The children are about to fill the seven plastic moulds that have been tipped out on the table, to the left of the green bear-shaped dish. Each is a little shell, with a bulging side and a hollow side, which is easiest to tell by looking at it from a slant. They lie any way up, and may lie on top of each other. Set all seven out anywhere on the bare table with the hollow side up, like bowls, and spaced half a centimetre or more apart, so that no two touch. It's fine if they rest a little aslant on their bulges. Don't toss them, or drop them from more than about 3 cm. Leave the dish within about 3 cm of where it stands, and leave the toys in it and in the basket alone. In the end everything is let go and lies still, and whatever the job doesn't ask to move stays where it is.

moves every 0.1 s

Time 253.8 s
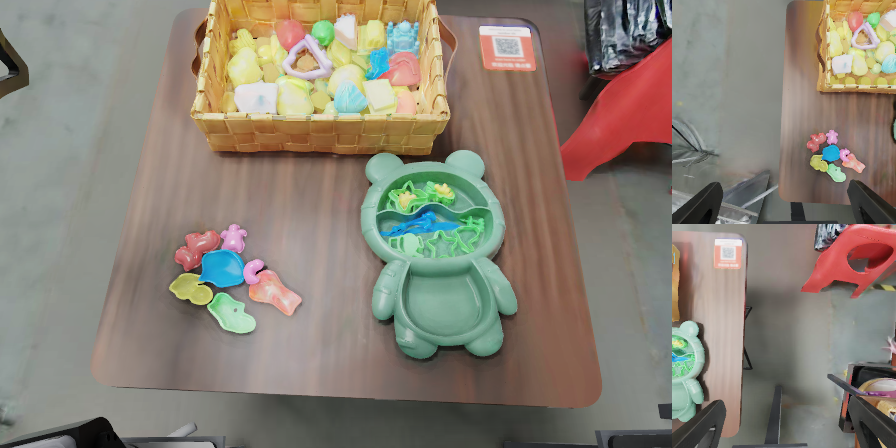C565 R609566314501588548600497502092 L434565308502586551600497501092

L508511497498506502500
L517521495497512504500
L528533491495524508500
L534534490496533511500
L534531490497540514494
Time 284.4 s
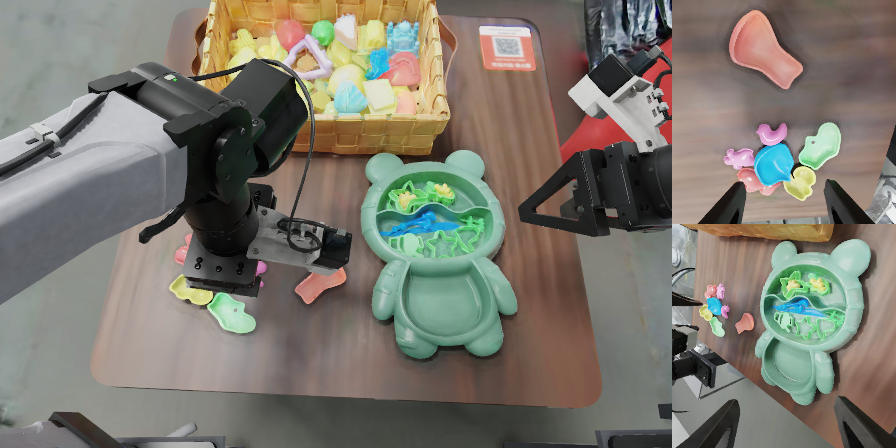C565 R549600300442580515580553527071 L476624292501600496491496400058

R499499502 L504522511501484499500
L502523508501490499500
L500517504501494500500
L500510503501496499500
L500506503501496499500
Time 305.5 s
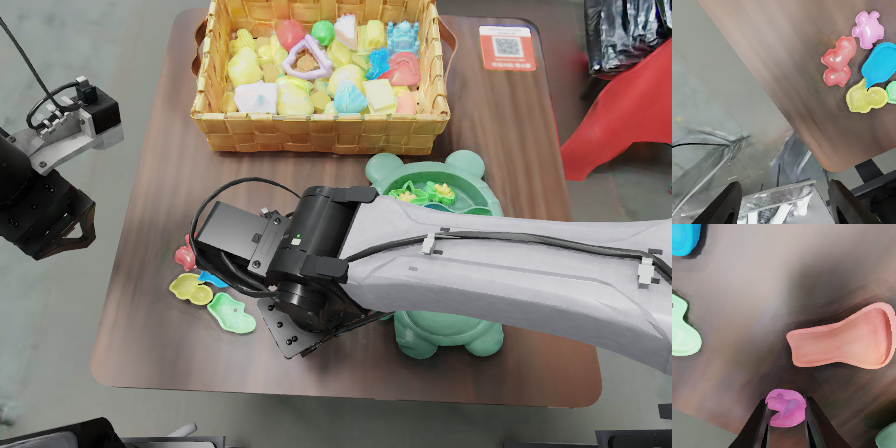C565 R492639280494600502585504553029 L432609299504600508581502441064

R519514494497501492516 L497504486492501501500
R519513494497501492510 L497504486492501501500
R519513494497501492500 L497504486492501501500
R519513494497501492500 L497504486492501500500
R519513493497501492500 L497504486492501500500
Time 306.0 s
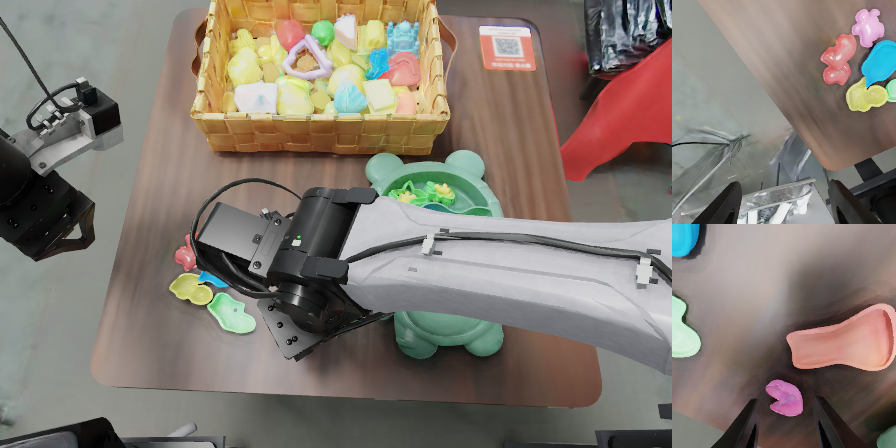C565 R492639280494600502585504553041 L432609298504600507581501441064

R519513493497501491500 L498504488492501500500
R519513494497501491500 L498504489493501500500
R519512494497501492500 L498504490493501500500
R519511494497501492500 L498504490493501500500
R519503494497501492500 L498504490494501500500
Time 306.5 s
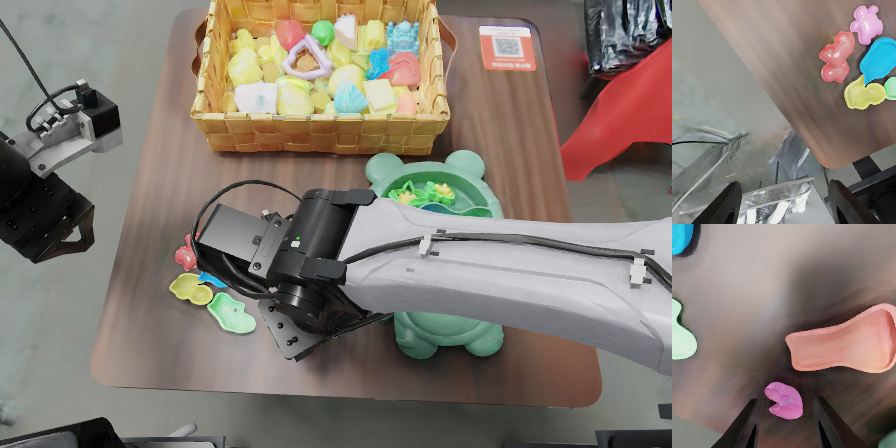C565 R493640280495600502585504553041 L432609298504600506581501441064

R519495494497501492500 L498504491494501500500
R519480494497501492500 L514510491494501500500
R519465494497501492500 L531516491494501500500
R528449498495504497500 L555523491494500500500
R541439500493507501500 L570527491495498501500
R566438506491511510510 L569528494497495501500
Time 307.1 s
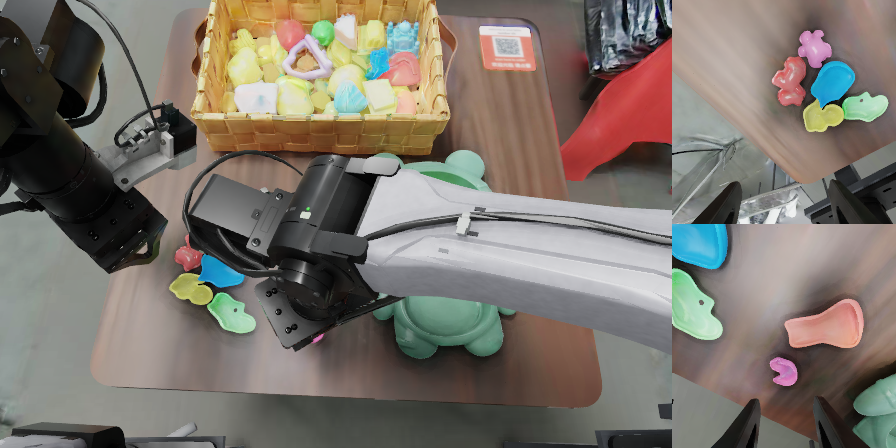C565 R495627282491600502586507551043 L451614296504600502576498435064

R584441514489515518510 L562530497498492501500
R593454519491516525520 L545537498498490501500
R581462522496514532515 L533543499497491502500
R567471518502508532512 L517541499498492502500
R556473515506504531505 L509536501499494501500
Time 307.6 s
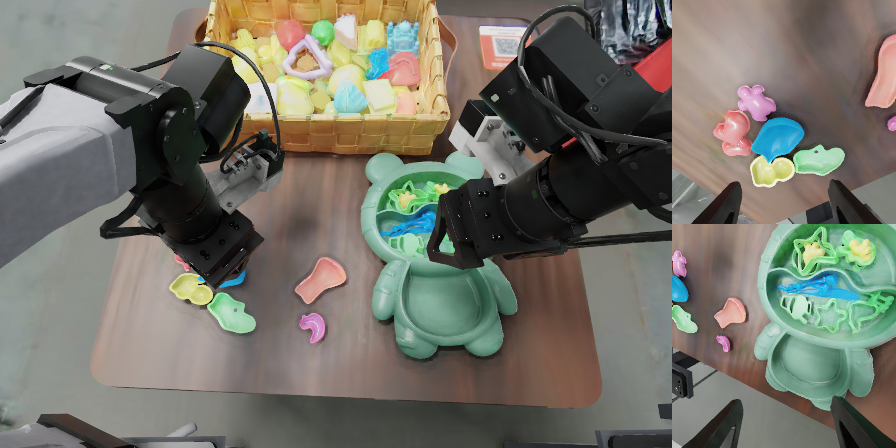C565 R533610296463593506591534524068 L468625295504600501579497438064

R544476512508500526500 L502525501500496501500
R538478509508498521500 L500517500
R527481503506495516500 L499512498
R521484498504494512500 L498512495497499502500
R510490491502492509500 L497512493496499503500
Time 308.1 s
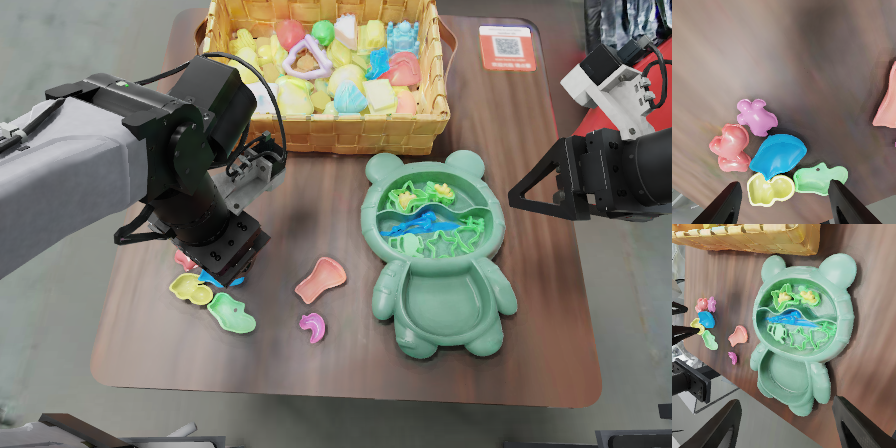C565 R549601305447583519584549523069 L469628297505600503581498441064

R503495486500492506500 L497510493496500502500
R498498483498493505500 L497508495497500502500
R498500483497494504500 L497507495498500502500
R499500483497495504500 L497507495498500502500
R499500484497496504500 L497507495498500502500
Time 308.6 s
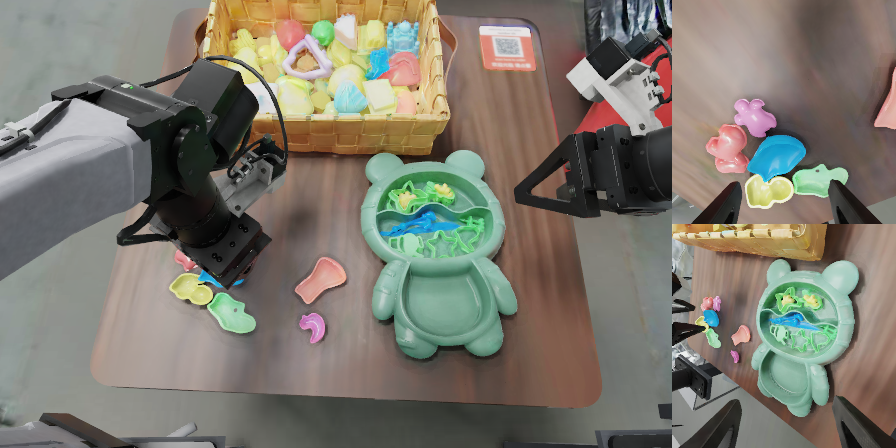C565 R549600305445581519583550526069 L469629297505600503581498441064

R500500484497496503500 L497507495497500502500
R500500484497496503500 L497506495497500502500
R500500484497496503500 L497506495498501502500
R500500484497496503500 L497505495
R500500484497496503500 L497505496
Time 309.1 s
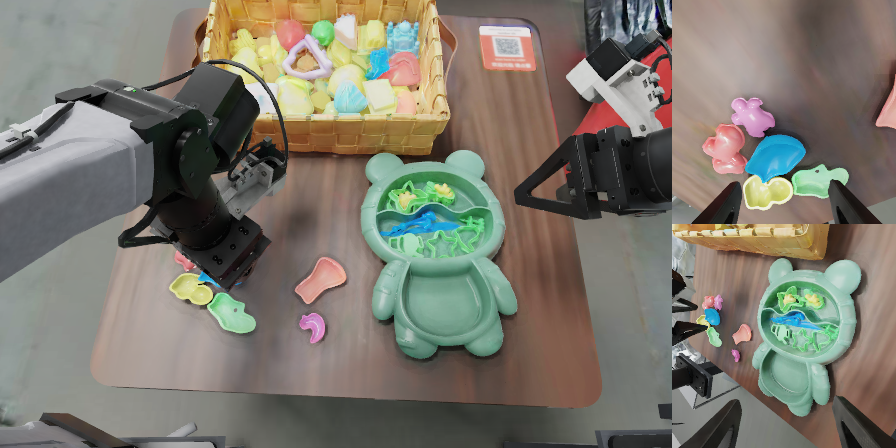C565 R549600304444581519582551528069 L469630296504600502581498441064

R500501485496497503500 L497504497
R501502488496498502500 L497503497
R501503492497499501500 L497503497
R501503495 L497503497
R501502496 L497503497
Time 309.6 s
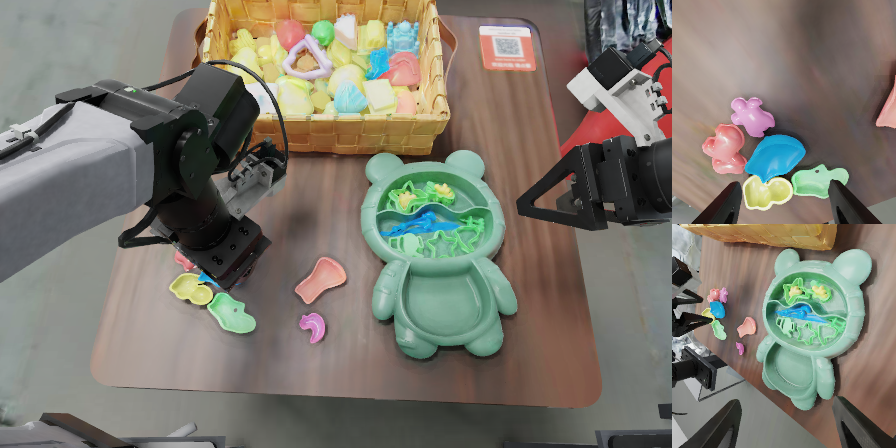C565 R548600302442580516580553529069 L469630296504600502581498441064

R501501496 L497503497
R501501497 L497503497
R501501497 L498503498
R501501497 L499502499
R501501497
R501501497
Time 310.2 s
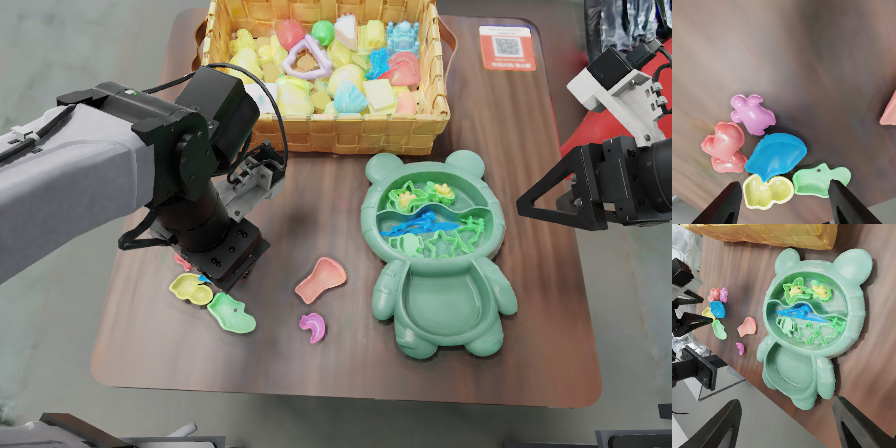C565 R548600302442580516580553529069 L469630296503600501581498441064

R502501497
R501501497
R501501498
R501501498
R500502499
R500502499
L499501500499496500500
L499503501500492500500
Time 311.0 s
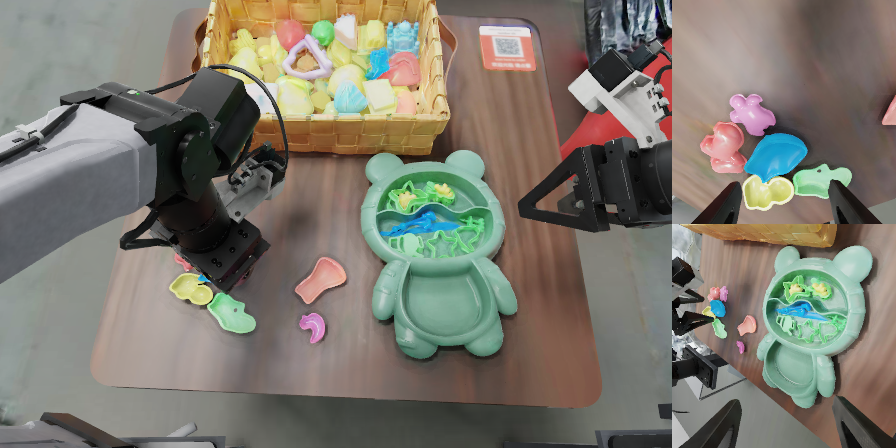C565 R549600301442580515580553528069 L468631295503600500581498442064

L498505502500489500500
L498506504500486500500
L498510504500489500500
L498513503500492499500
L498512502501494499500
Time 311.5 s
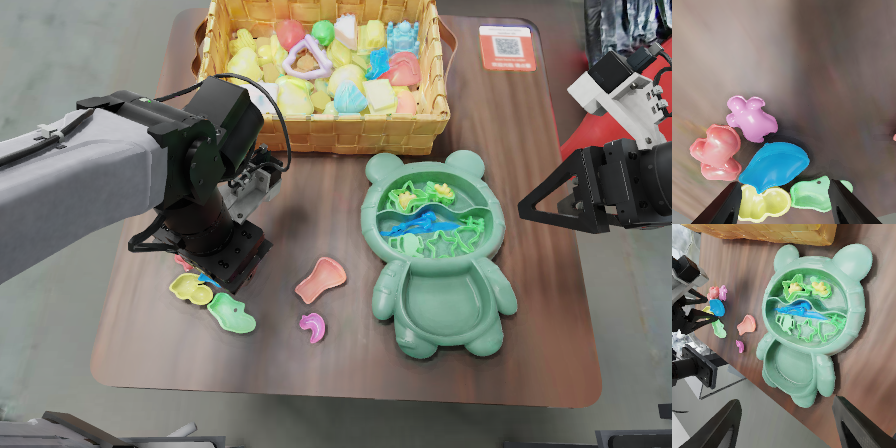C565 R549600301442580515580553528069 L468634295502600499586498448064

L499511503501495499500
L500511505502496499500
L500511505502496499500
L499513503501497499500
L499513504501497499500
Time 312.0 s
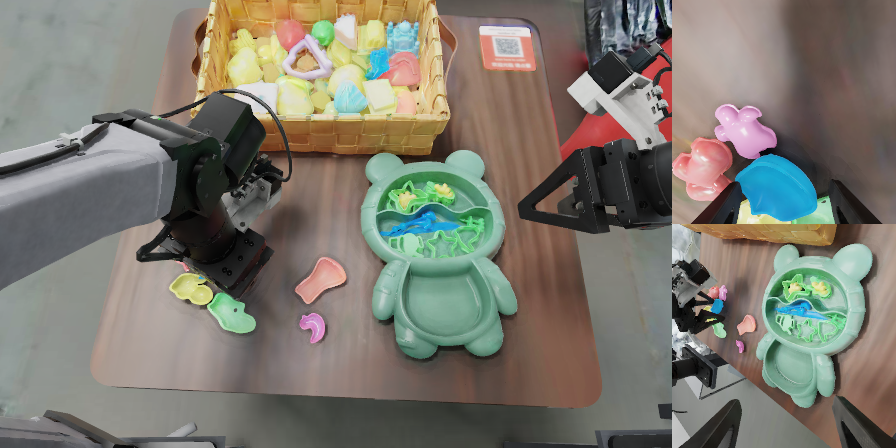C565 R549600301442580515580553528069 L468639295502600499586498449064

L500512504501497499500
L500509504502497499500
L500506504502497499500
L499506503501497499500
L499506503501496499500
L499505503501496499495
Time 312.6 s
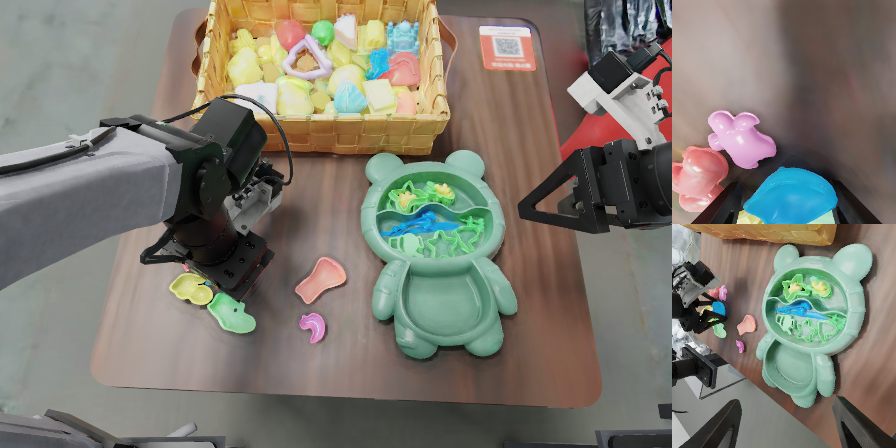C565 R549600301442580515580553528069 L468641295502600499586498449064

L499504503501497499495
L499504503501497499495
L499504503501497499494
L499504503501497499495
L499504502501497500494
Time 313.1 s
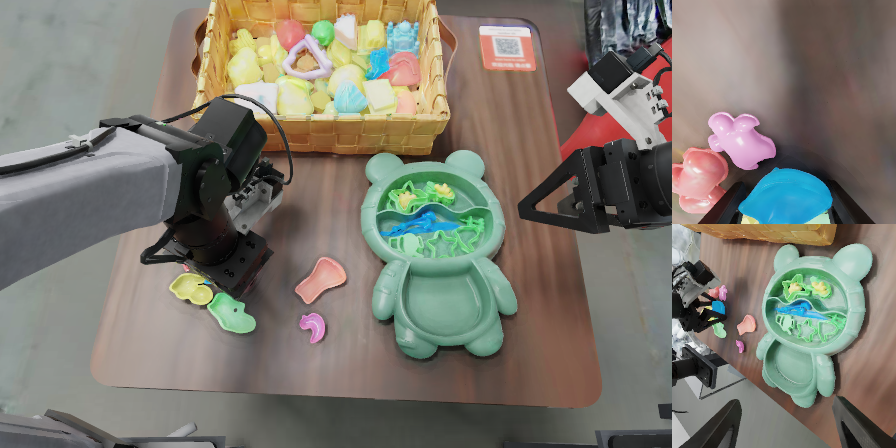C565 R549600301442580515580553528069 L468641295502600499586498449058

L499504502501497500494
L498505502501497500494
L498504502501496500495
L498504502501496500507
L498504502501496500500
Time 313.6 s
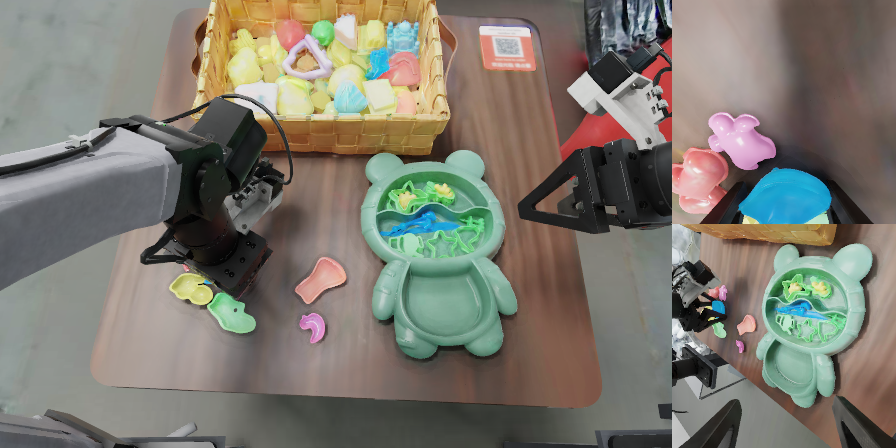C565 R549600301442580515580553528069 L468641295502600499586498449056

L498504502501496500500
L497504502501496500500
L497504502501496500500
L500500500500500500500
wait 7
L500494501
L500487501
L500475501
L500463501501501500500
L503457504501512499500
L505458505501523499500
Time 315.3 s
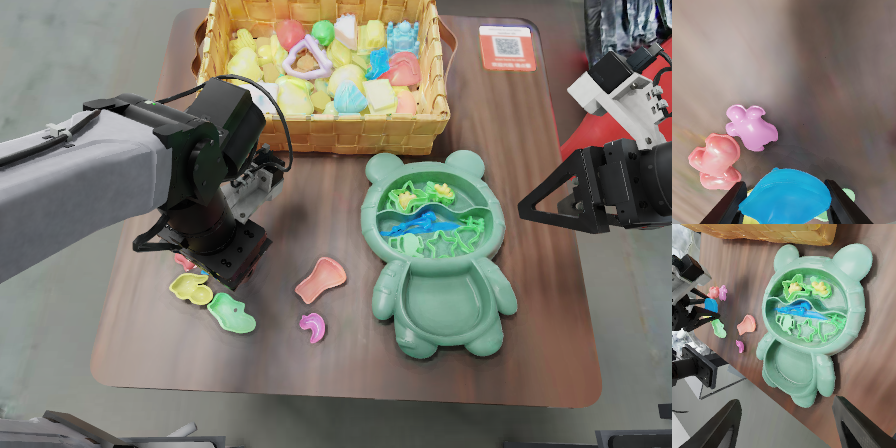C565 R549600301442580515580553528069 L469634297503600501584498445056

L508468505500535500500
L511476504499543500500
L513482506498549500500
L514487508498552501500
L515492508498553501500
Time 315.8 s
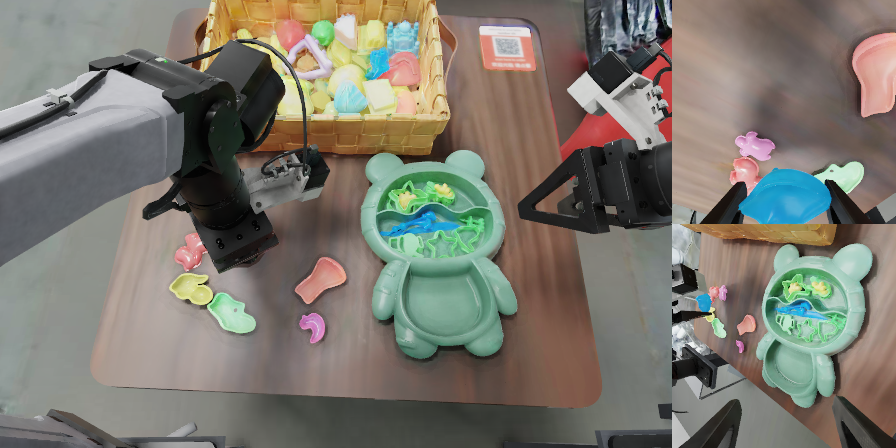C565 R549600301442580515580553528069 L473628301504600501551499414056

L515494508498554501500
L515495509498553500500
L515497511498553500500
L515499510499549500500
L515501509499546500500
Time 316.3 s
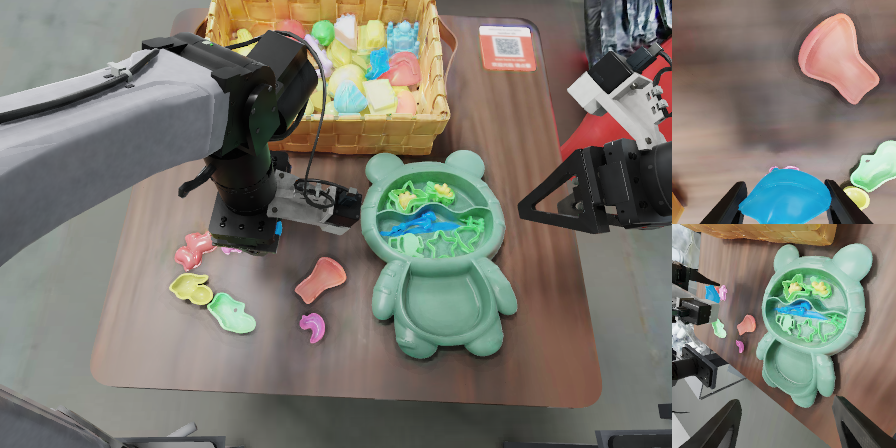C565 R549600301442580515580553528069 L479630305502600497484497401056

L515505510499539500500
L516509513500532499500
L513514512501521498500
L510517510502512498500
L508513509502506497500
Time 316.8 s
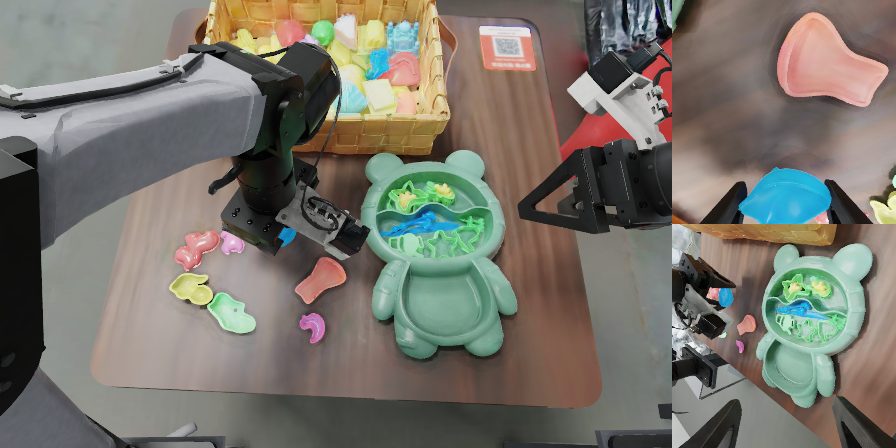C565 R549600301442580515580553528069 L482635308500600495456495410056

L505512505501504498500
L502511501
L501510499
L501508499
L501507499
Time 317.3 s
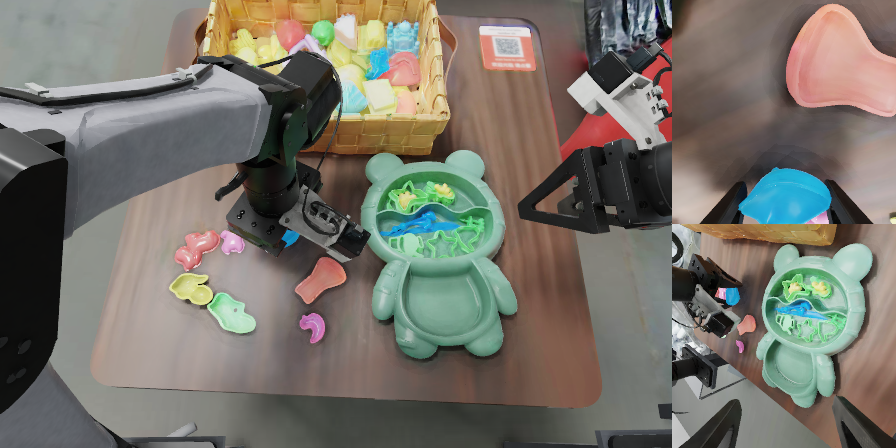C565 R549600301442580515580553528069 L483639309501600497453498412056

L501506499
L501506498
L500504498499500500516
L500503498499500500516
L500502497499500500511
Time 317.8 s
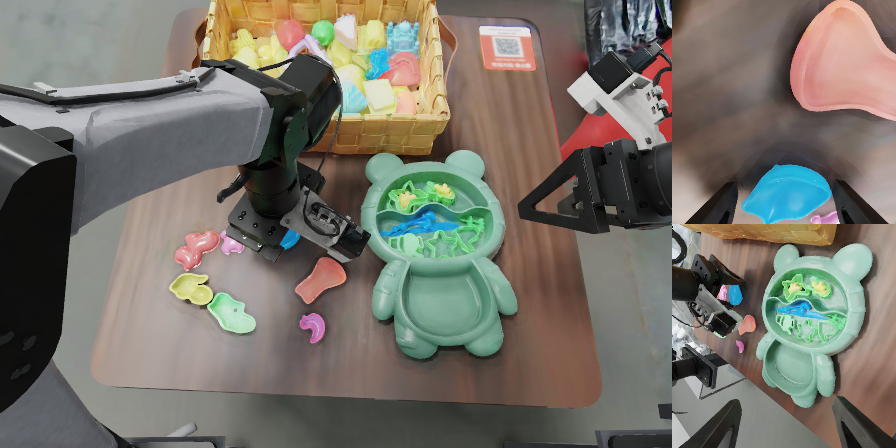C565 R549600301442580515580553528069 L483640310501600497453498412070

L500502497
L500502497
L500502498
L500501498
L500501497
L500495497
L500488497
L500474497
L500461498
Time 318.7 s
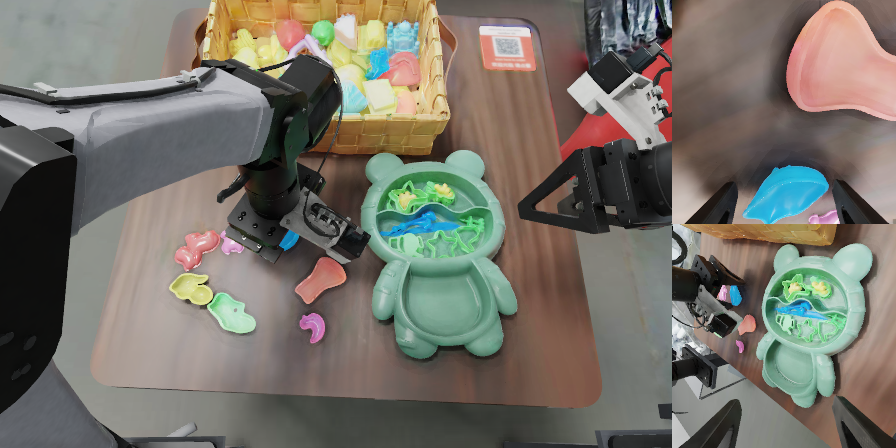C565 R549600301442580515580553528069 L483640309501600497453498412070

L498455497499488499500
L495455495500476499500
L488463488499462499500
L483469486498453499500
L481475485498447499500
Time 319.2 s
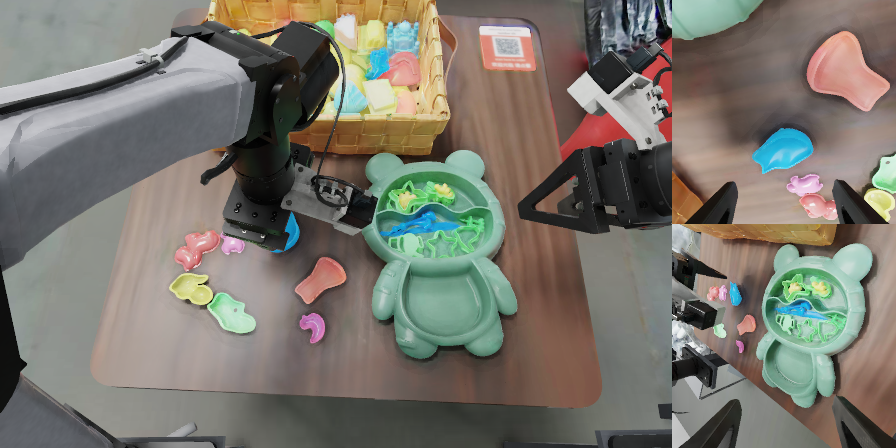C565 R549600301442580515580553528069 L483629309502600498476499403070

L479480484498444499500
L478485482497442500500
L478488481497442500500
L479489482497441499496
L479489483498441499500
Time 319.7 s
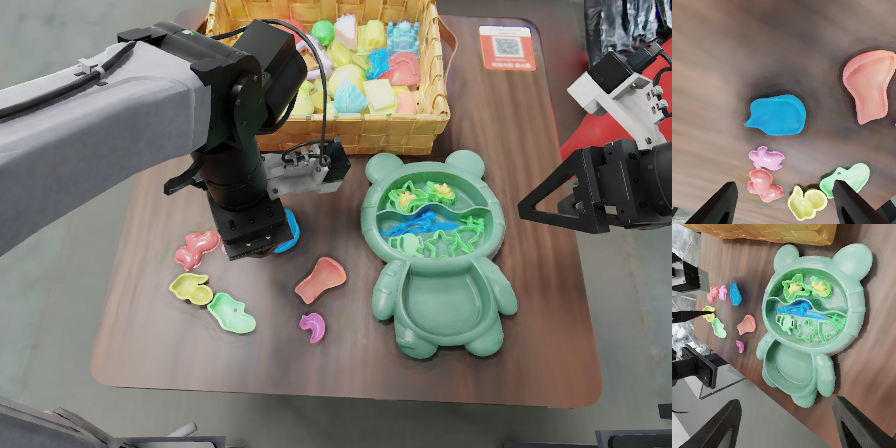C565 R549600301442580515580553528069 L476626304503600500545499411069

L479489484499440499500
L480490485499441499500
L481492484499441499500
L481493485499441499500
L481494484499441499500
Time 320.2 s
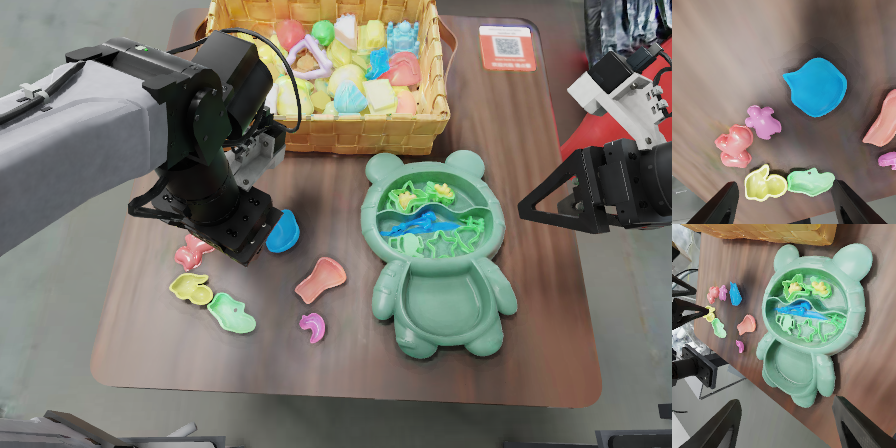C565 R549600301442580515580553528069 L471625300502600502591499459069

L480494485499440499500
L480495485499442499500
L480496485500443499500
L481498485500448499500
L482500486500452499500
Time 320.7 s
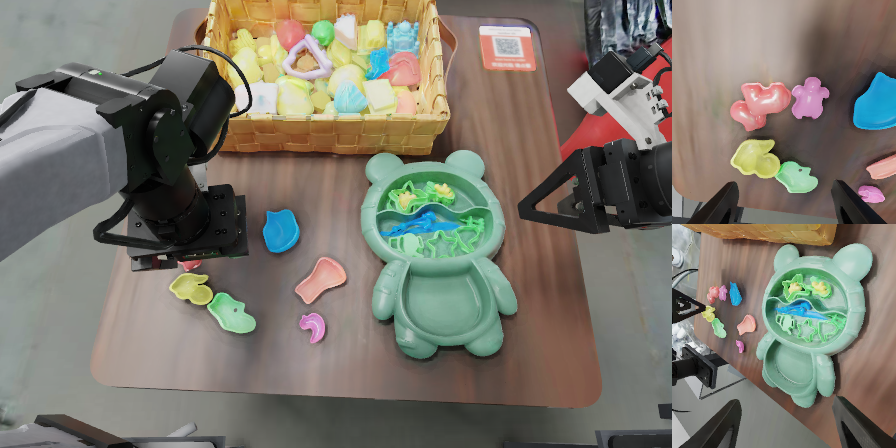C565 R549600301442580515580553528069 L464626296500600501598500522069

L482504488501461499500
L482508489502469499500
L487511494503479499500
L491512500504487498500
L496507505505493498500
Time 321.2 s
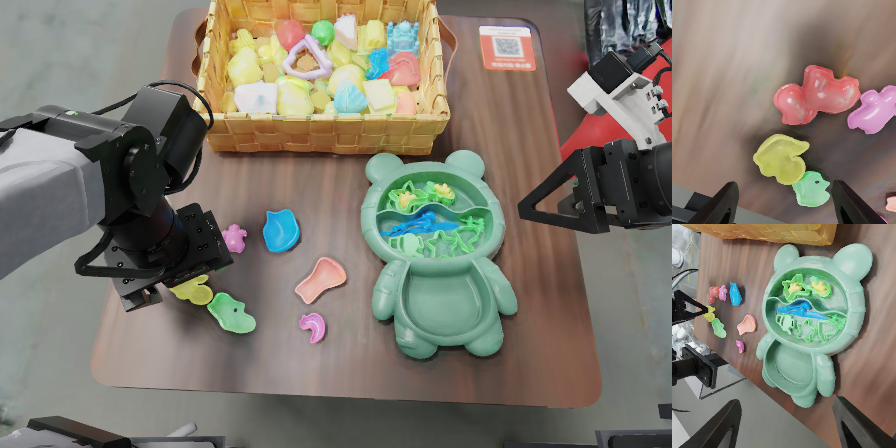C565 R549600301442580515580553528069 L459632291499600499587502549069

L498501506505495498500
L500497506504496498500
L500496505503496498500
L500496504503496499500
L500496503502496499500
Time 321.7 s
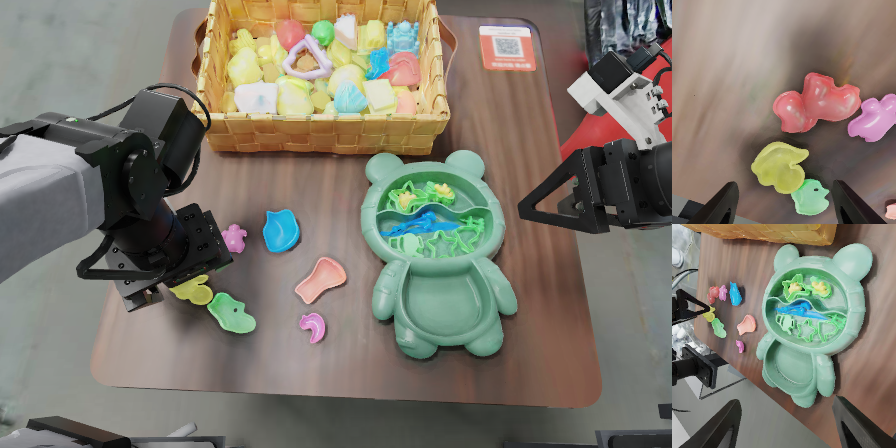C565 R549600301442580515580553528069 L459633291499600500587501549069

L499496503502496499500
L499496503502496499500
L499496503502497499500
L499496503502497499500
L499496503502497499500
L500496503502497499500
L500496503502497499500
L499496503502497499500
L499496503502497499500
L500496502502497499500
L500496502502497499500
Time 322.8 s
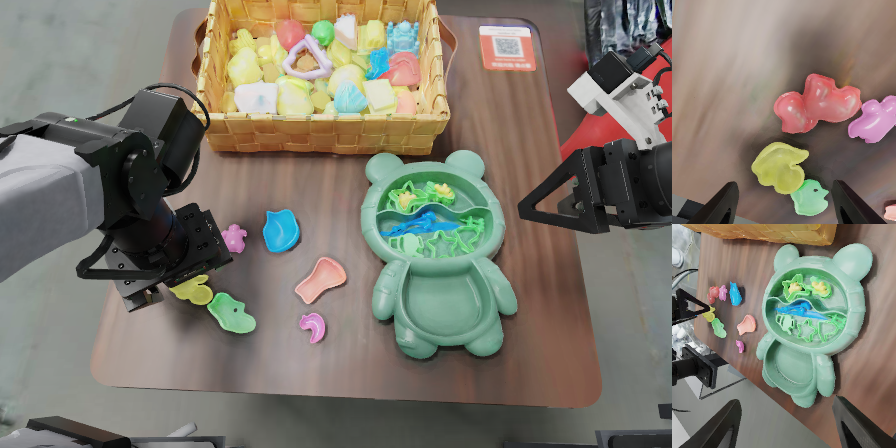C565 R549600301442580515580553528069 L458633292499600501586501550069

L500496502502498499500
L500496502502498499500
L500496503502498499500
L500496502502498499500
L500496502502498499500
L500496502502498499500
L500496502502498499500
L500496502502498499500
L499497502502498499495
L498500502502498499495
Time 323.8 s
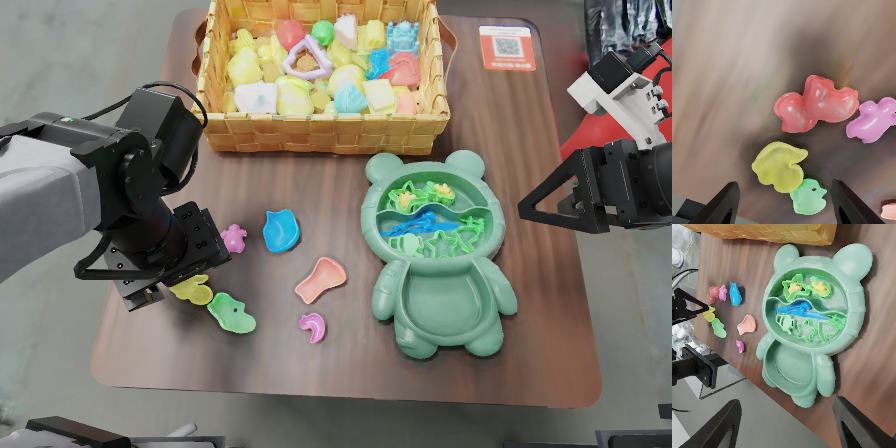C565 R549600301442580515580553528069 L458633292499600502586500551067

L497503501
L497505500
L498507499
L499510500
L500511500
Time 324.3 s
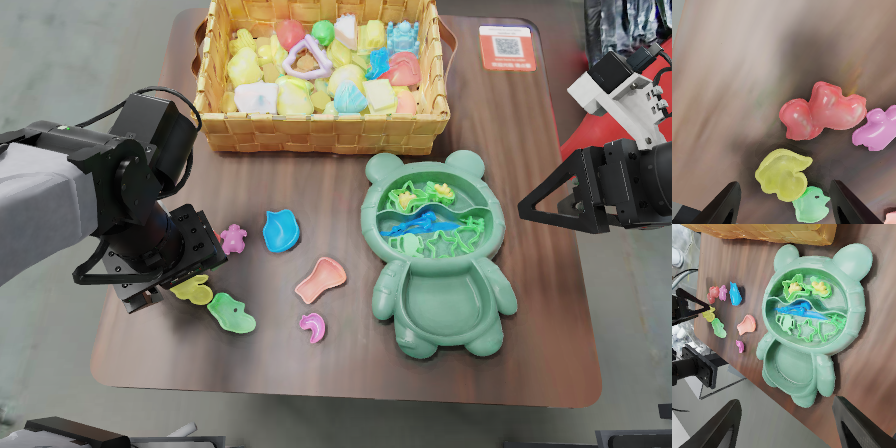C565 R549600301442580515580553528069 L457634292500600503585499553065

L500513501
L500515501
L500516500
L500514499
L500512500
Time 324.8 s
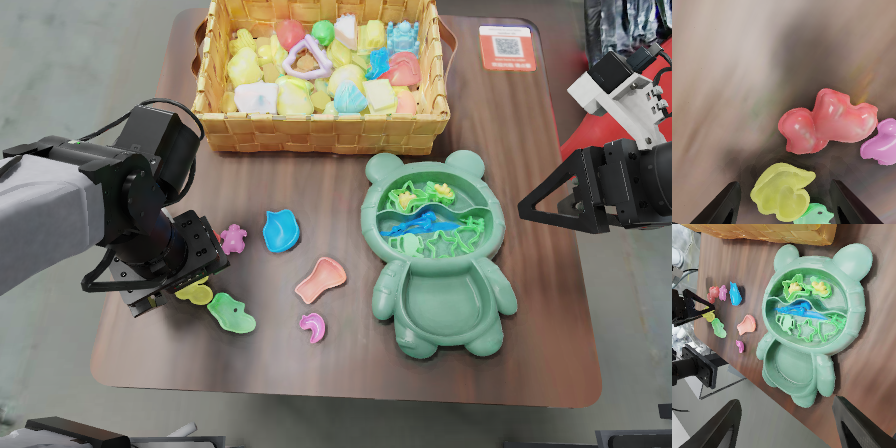C565 R549600301442580515580553528069 L457638292500600504585498553065

L501510500
L500511499
L500511498498501499495
L500511498497501499495
L500509498497501499494
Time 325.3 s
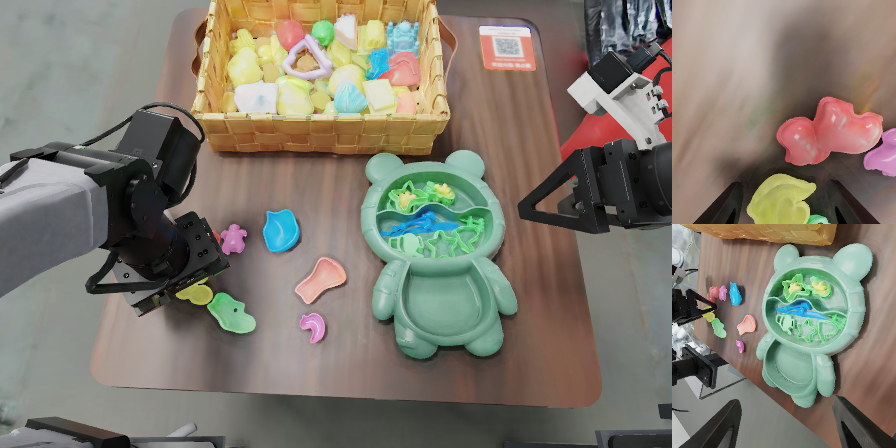C565 R549600301442580515580553528069 L457640293500600505584498553062

L501507497497501499494
L501506497498501499494
L501505497498501499494
L501505497498501499494
L501505497498501499494
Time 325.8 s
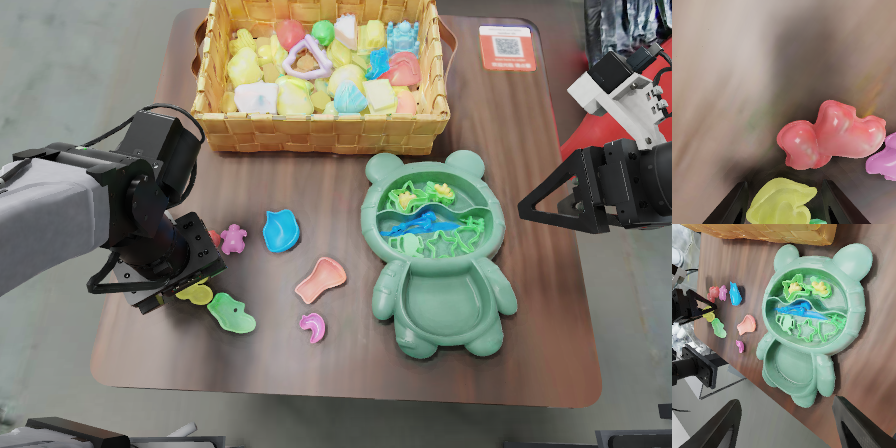C565 R549600301442580515580553528069 L457640293500600505584498554053

L501505497498501499494
L501505497497501499494
L501505496497501499494
L502504497497501499494
L502504497497502499494
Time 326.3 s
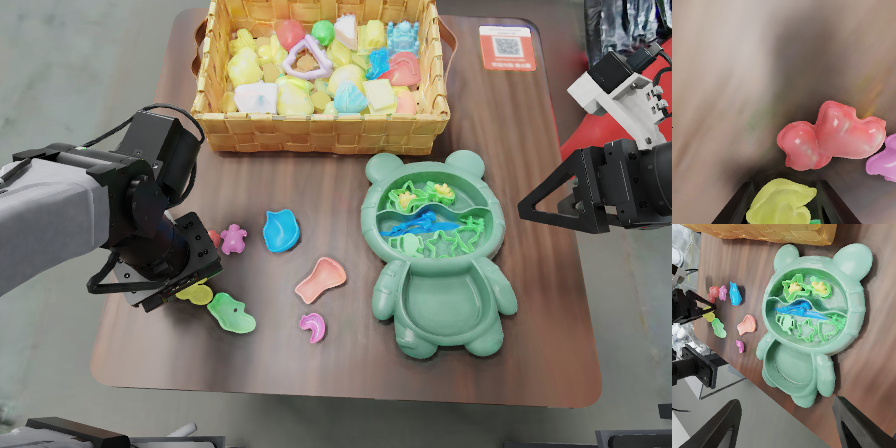C565 R549600301442580515580553528069 L457640293500600505584498554045

L502504497497502499494
L502504497497502499494
L502504496497501499495
L502504497497501499495
L501504497498501500507
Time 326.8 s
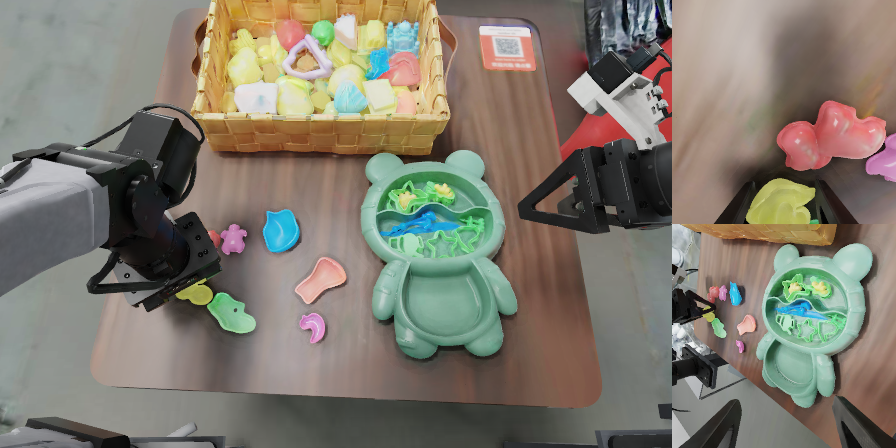C565 R549600301442580515580553528069 L457640293500600505584498554044

L501505497
L501506497
L501507497
L500500500500500500500
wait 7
L500494500
L500487500
L500473500
L500460500500499500500
L487456495499490500500
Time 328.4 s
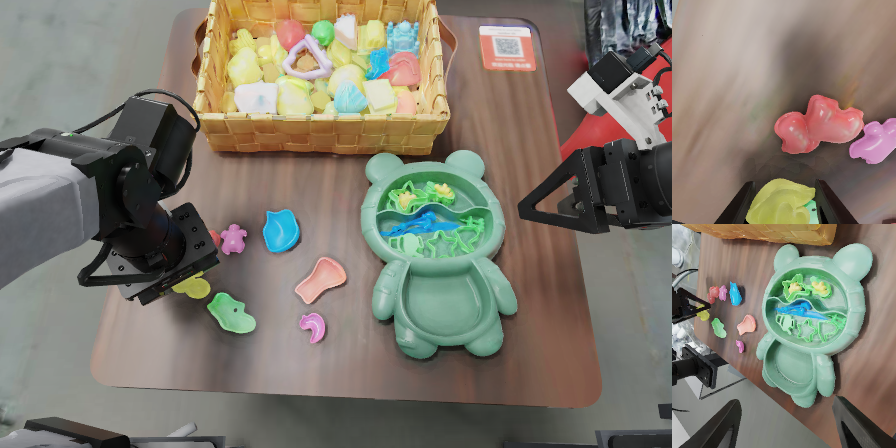C565 R549600301442580515580553528069 L457634294500600507584496554044

L473461485497481500500
L466487477494479500500
L468508475493481500500
L482522481494489499500
L492528485495495499500
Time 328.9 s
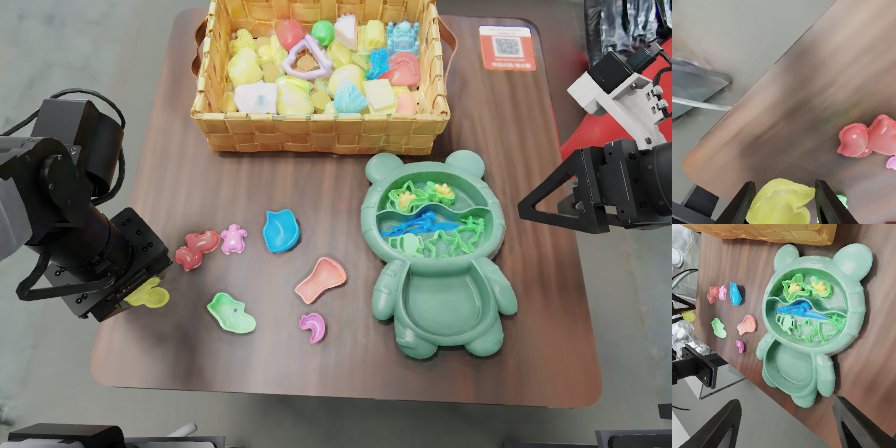C565 R549600301442580515580553528069 L446633288499600502570500572044

L499521498
L501516504
L502511505
L502510504
L502509502
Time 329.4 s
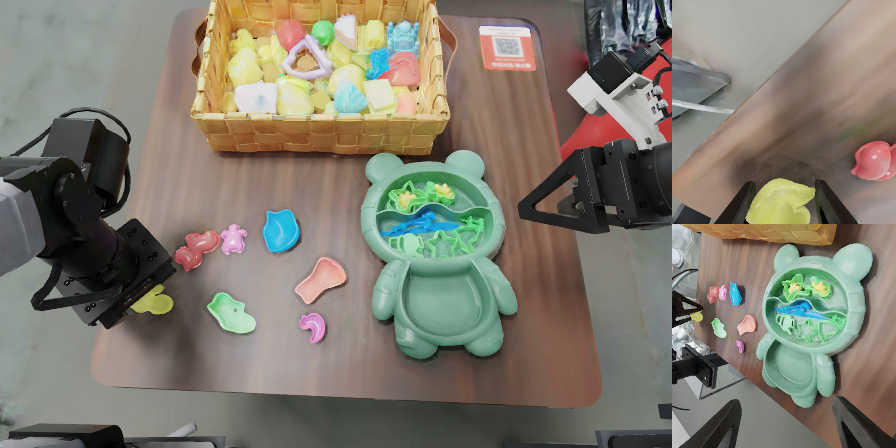C565 R549600301442580515580553528069 L445638288499600502569499572043

L502509501
L502507500
L502506499
L501505499500500499516
L501504498499500499516
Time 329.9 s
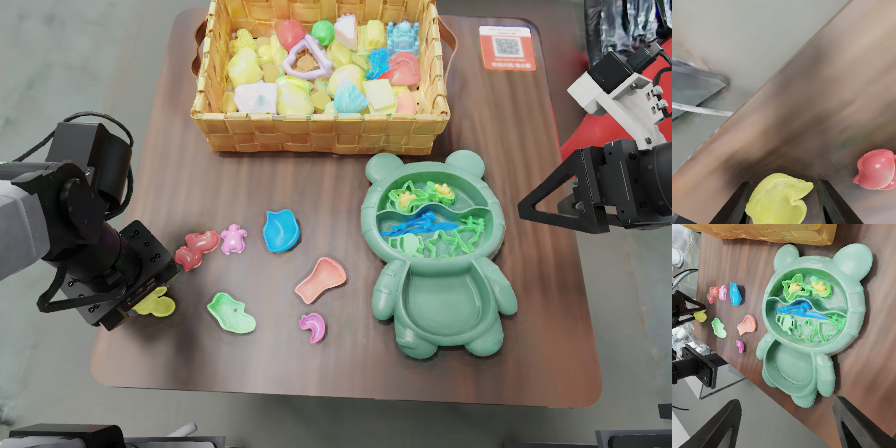C565 R549600301442580515580553528069 L445639289499600503569499572052

L502504499499500499511
L502503499
L502503499
L502503498
L502503498
L502503498
L502496498
L502490498
L501476498
L501463498
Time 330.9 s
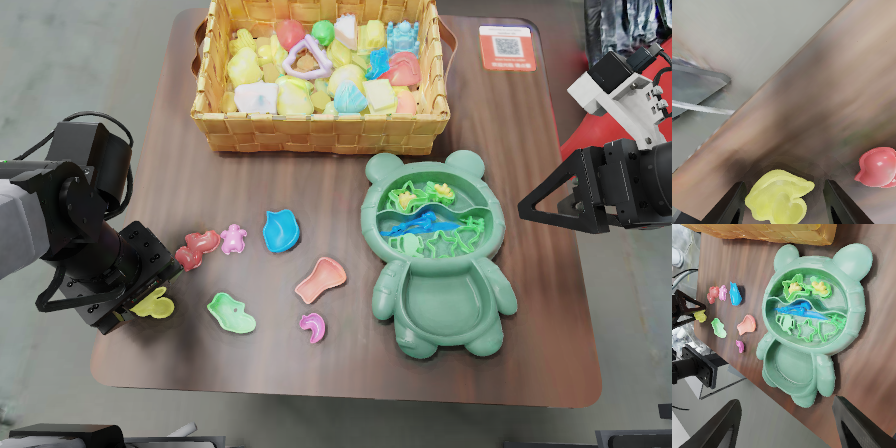C565 R549600301442580515580553528069 L445637289499600502569499572057

L503456503500489499500
L505457504499479499500
L509469505497466499511
L513477509496458499511
L516488512496453499514
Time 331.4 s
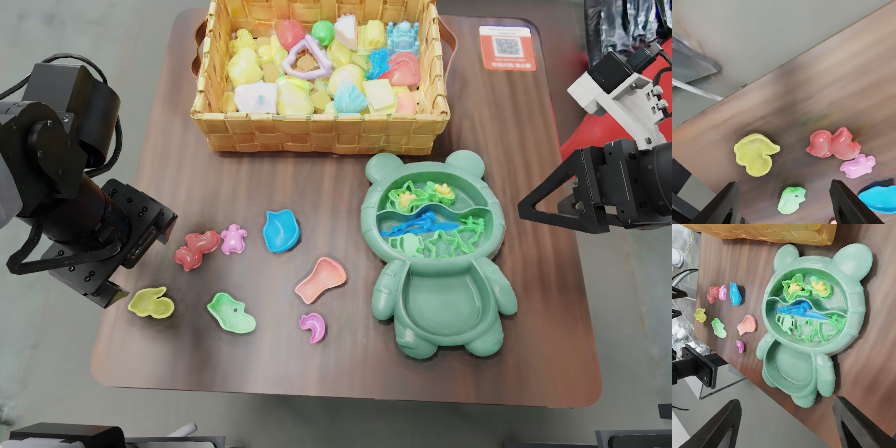C565 R549600301442580515580553528069 L448625295498600506545496589068

L516495515495451498510
L515500515496453498507
L514503517497456499500
L514509517499465499500
L513515519500473499500
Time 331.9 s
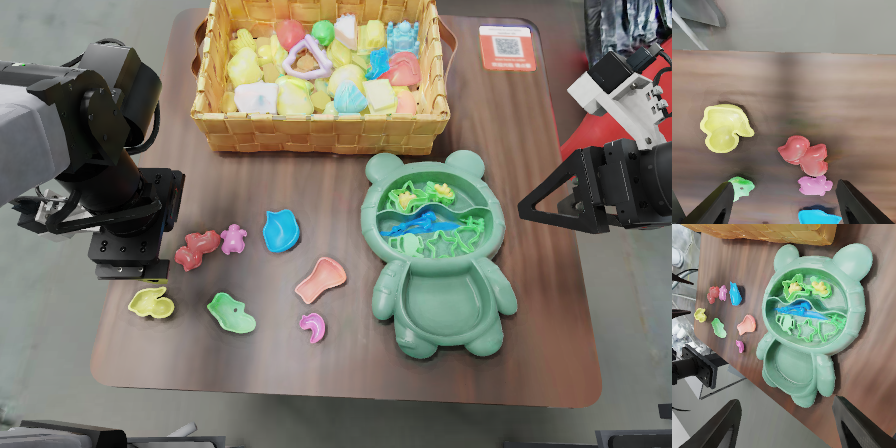C565 R549600301442580515580553528069 L452629301497600499497501600075

L510517517502482499500
L508517515503489499500
L506511511503494499500
L505507504501497499500
L504504500
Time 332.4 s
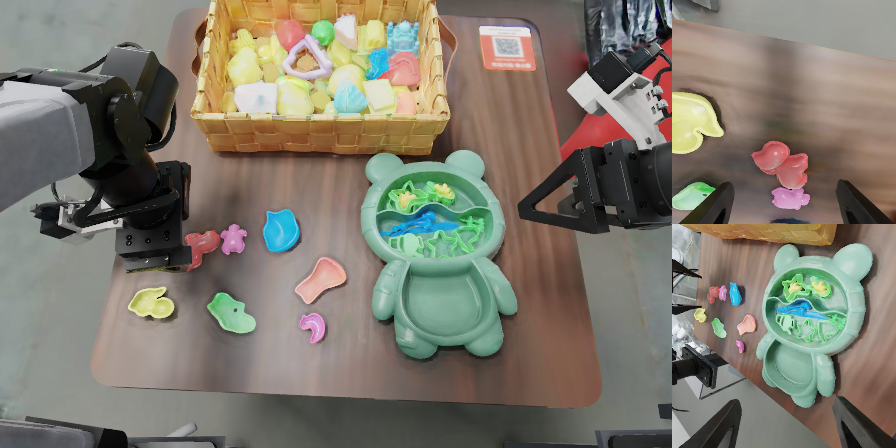C565 R549600301442580515580553528069 L453633305497600502485498599075

L503503498
L503503497
L503503497
L503503497
L503503496
L503503496
L503503496
L503503496
L503503496
L502503497
L501503497
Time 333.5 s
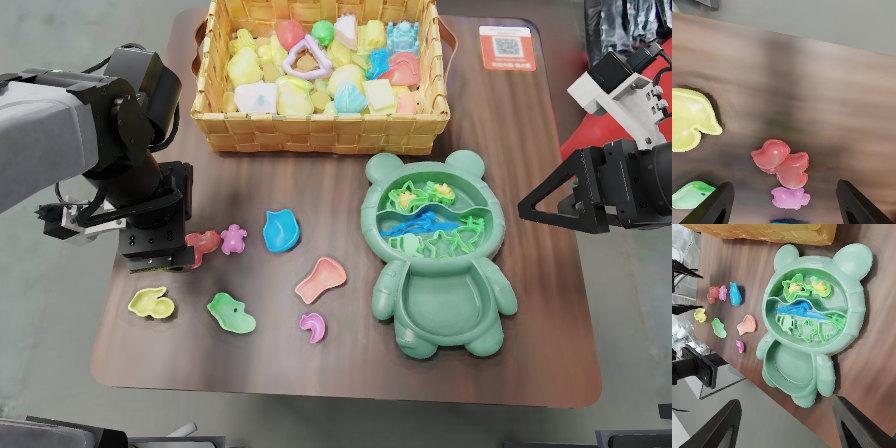C565 R549600301442580515580553528069 L454633305498600501485498599075

L500502498
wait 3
L499502498
L498505497
L498509497
L498511500
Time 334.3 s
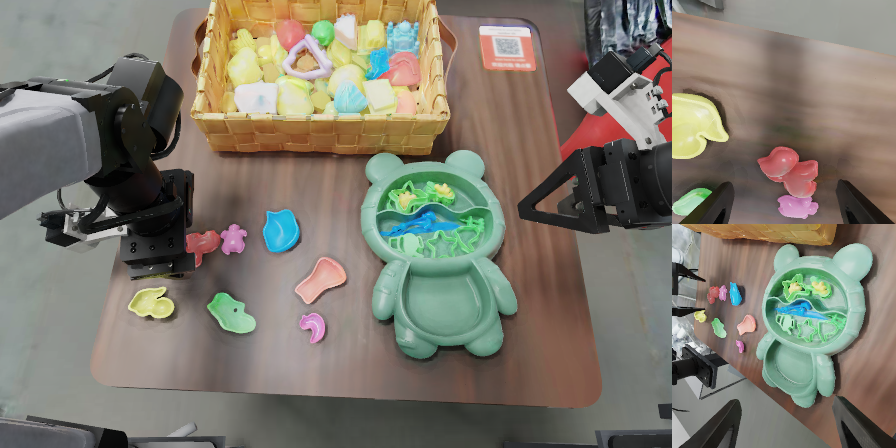C565 R549600301442580515580553528069 L454636303498600499485500599075

L499510502
L499510504
L499511504
L499510504
L499508504
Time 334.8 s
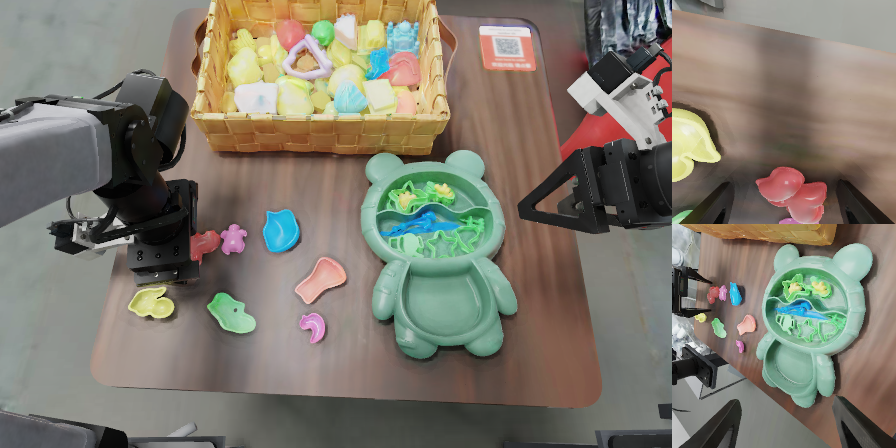C565 R549600301442580515580553528069 L454640303498600499485501599075

L499505504
L499505504
L499506504
L499506504
L499507503
